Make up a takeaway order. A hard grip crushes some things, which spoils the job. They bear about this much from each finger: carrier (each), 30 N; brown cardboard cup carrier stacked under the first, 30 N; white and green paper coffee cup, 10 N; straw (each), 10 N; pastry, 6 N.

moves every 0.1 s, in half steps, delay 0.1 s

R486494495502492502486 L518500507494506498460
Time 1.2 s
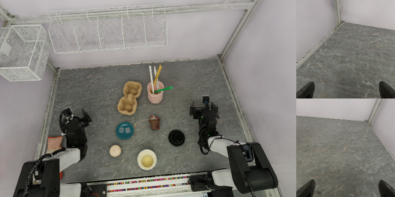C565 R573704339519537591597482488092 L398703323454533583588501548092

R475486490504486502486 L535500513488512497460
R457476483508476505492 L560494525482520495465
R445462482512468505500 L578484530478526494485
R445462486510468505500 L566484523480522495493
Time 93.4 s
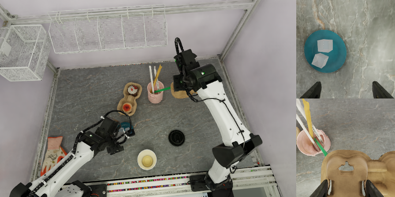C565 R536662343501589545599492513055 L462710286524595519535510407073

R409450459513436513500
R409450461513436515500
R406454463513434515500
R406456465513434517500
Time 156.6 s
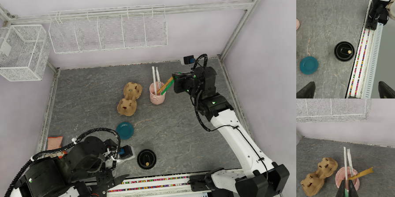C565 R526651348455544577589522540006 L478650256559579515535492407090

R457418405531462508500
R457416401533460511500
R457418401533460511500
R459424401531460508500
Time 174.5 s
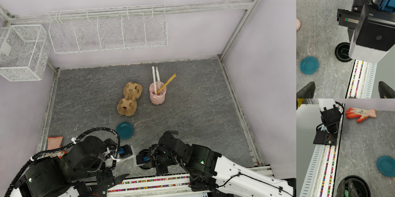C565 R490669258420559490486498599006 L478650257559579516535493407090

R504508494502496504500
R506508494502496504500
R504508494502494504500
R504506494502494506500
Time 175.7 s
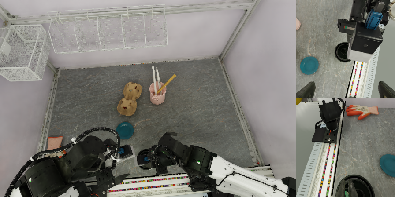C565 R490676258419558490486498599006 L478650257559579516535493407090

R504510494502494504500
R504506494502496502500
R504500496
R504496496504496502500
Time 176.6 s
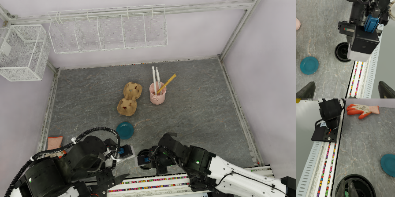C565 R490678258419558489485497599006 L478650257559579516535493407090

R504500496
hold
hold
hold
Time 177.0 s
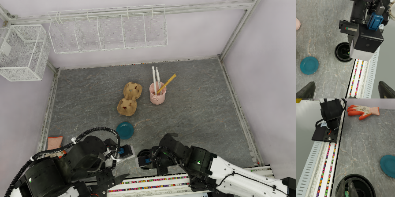C565 R490678257419557489484496599006 L478650257559579516535493407090

hold
hold
R500500500498500500524
R500500500498500500524
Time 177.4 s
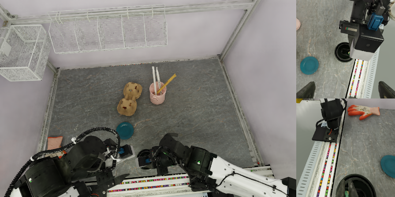C565 R490678257419557489484497599011 L478650257559579516535493407090

R500500500498500500514
hold
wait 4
R514492505
R527482508
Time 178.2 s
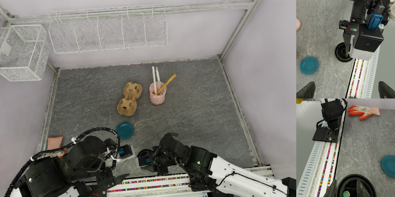C565 R491678257419557488484497599029 L478650257559579516535493407090

R541474509
R548464504
R548460500
R546454497
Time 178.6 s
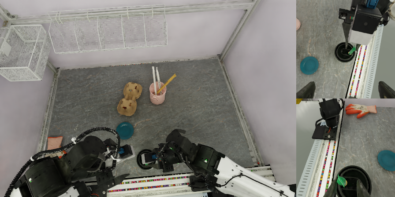C565 R497675260419557490486498599029 L478650257559579516535493407090

R548454498502496500500
R550458496
R563460485502494498500
R568464475500492496500
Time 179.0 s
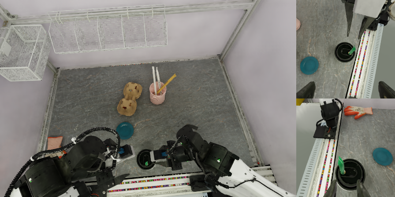C565 R504669262418556492488497599029 L478650257559579516535493407090

R560470470500492496500
R553474468498492496500
R544482469496492496500
R540482473496492496500
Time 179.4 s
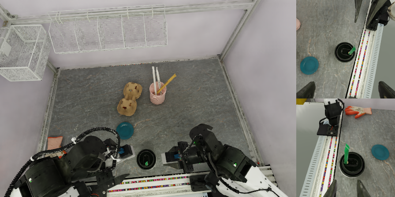C565 R513665260418557492487495599029 L478650257559579516535493407090

R534482474498492498500
R528482476498492498500
R524484478498494500500
R522484480
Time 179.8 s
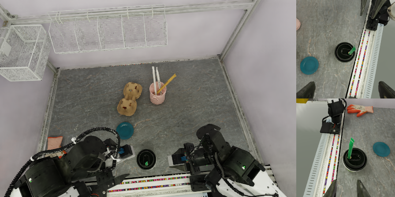C565 R518663258419557491487496599029 L478650257559579516535493407090

R521484482
R519482483
R517482483
R511488485498494500500
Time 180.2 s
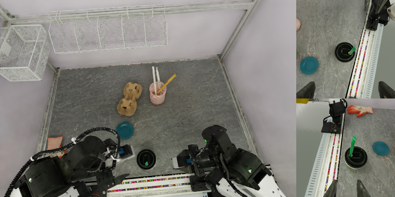C565 R521662257418557492487495599029 L478650257559579516535493407090

R507490484498494500500
R505490486
R503490488
R503488490
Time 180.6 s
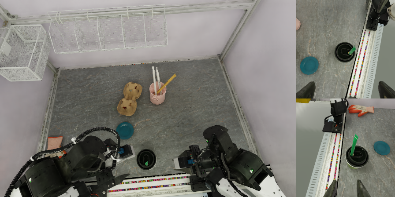C565 R522662256419557491486495599029 L478650257559579516535493407090

R503488492
R501490492
R500496496
hold
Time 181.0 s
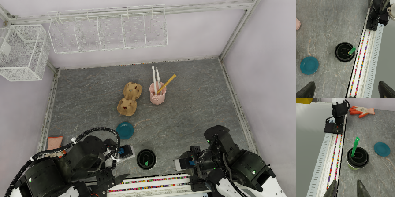C565 R522660255418557490485495599029 L478650257559579516535493407090

hold
hold
hold
hold
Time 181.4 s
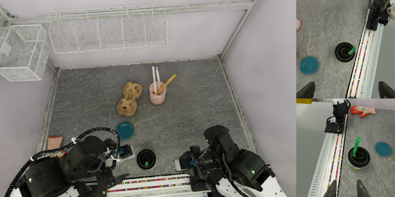C565 R522660255419557489484496599029 L478650257559579516535493407090

hold
hold
hold
hold
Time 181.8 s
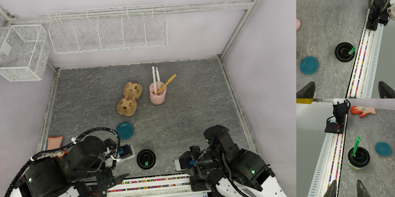C565 R522660255419557489484496599029 L478650257559579516535493407090

hold
hold
hold
hold
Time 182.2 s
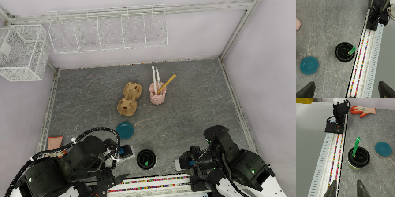C565 R522660255419557489484496599029 L478650257559579516535493407090

hold
hold
hold
hold
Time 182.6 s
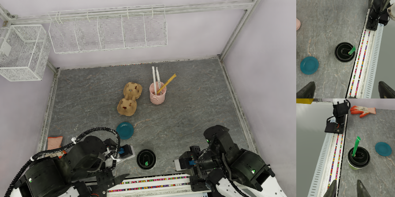C565 R522660255419557489484496599029 L478650257559579516535493407090

done
